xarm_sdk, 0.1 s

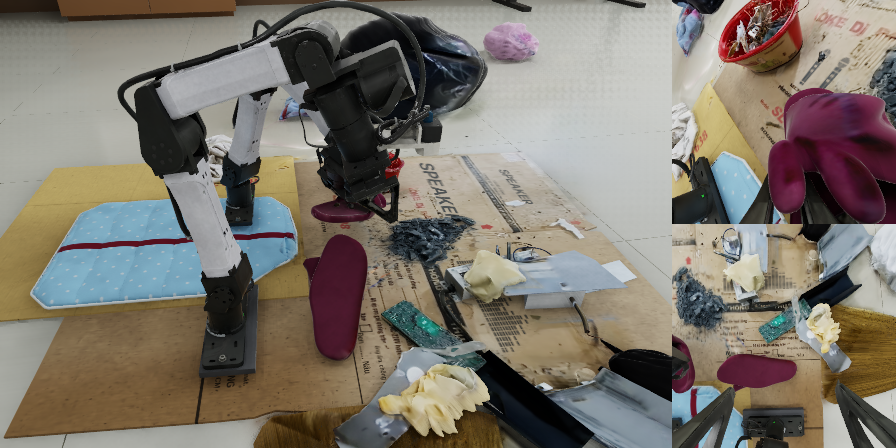R 273 -268 314, 42 1 -91, -2 -100 -3, 92. L 260 125 116, 16 68 -71, 63 -63 -45, 18. Camera 132 -910 687, 9 84 -54, 99 -10 0
right.set_servo_cartesian([273.4, -267.6, 314.4, -178.4, -25.1, -1.9])
right.set_gripper_position(850)
left.set_servo_cartesian([259.7, 124.9, 116.1, -147.5, -32.1, 26.3])
left.set_gripper_position(165)

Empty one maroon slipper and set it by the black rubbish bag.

right.set_servo_cartesian([273.4, -267.5, 314.5, -178.4, -25.1, -1.9])
left.set_servo_cartesian([276.4, 108.6, 133.6, -153.7, -33.6, 28.2])
left.set_gripper_position(0)
